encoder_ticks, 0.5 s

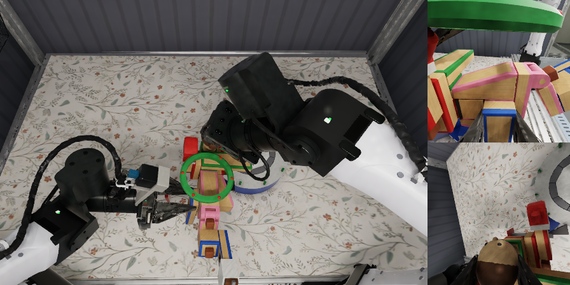R joints 48 87 89 -53 -1 68, 269 -8 261, 41 48 -77, -21 -78 -59, 41. L joints -31 63 23 25 59 10, 167 37 200, -1 -99 -13, -100 0 4, 31. Camera 3 4 709, 49 -2 -87, -1 -100 2
2589,3041,3063,1443,2035,2825,41,1700,2760,2306,2334,2718,2164,31

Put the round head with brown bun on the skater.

2593,3045,3067,1437,2028,2820,58,1701,2759,2311,2319,2713,2171,0
